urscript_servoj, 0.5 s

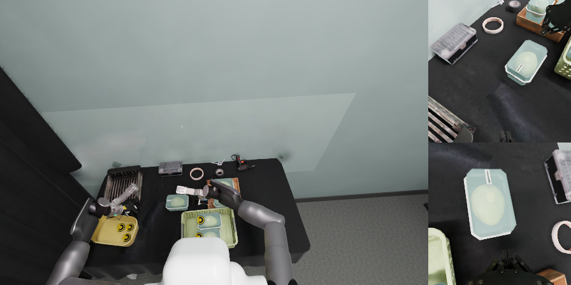R joints 67 10 -84 -64 30 36 25, 542 99 92, 35 49 -80, 94 -20 28, 0. L joints -39 71 48 -79 -35 22 -52, 487 398 113, 42 -46 -78, -77 -64 -4, 0. Camera -86 -53 1283, 67 0 -75, -4 -100 -3
servoj([1.1663, 0.1829, -1.4678, -1.1237, 0.5182, 0.6270, 0.4431]) # right
rq_move(255) # right
servoj([-0.6728, 1.2368, 0.8428, -1.3809, -0.6146, 0.3882, -0.9005]) # left
rq_move(255) # left

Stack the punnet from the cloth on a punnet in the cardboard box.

servoj([-0.8702, 0.9410, 0.9995, -1.2805, -0.2221, 0.1282, -0.9935]) # left
